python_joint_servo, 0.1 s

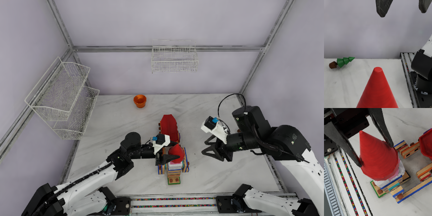R joints 37 60 86 -77 -26 -13, 135 -109 340, 19 68 -71, 88 -43 -18, 44. L joints -43 60 31 23 43 4, 159 -4 269, 6 -99 -8, -100 -6 -1, 51. Camera -127 62 878, 65 -1 -76, -2 -100 0
right.servo_j([0.644, 1.048, 1.502, -1.340, -0.445, -0.226])
right.gripper.move(0.044)
left.servo_j([-0.744, 1.046, 0.545, 0.396, 0.744, 0.070])
left.gripper.move(0.051)

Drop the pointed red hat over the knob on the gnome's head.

left.servo_j([-0.739, 1.054, 0.520, 0.408, 0.758, 0.062])
left.gripper.move(0.047)
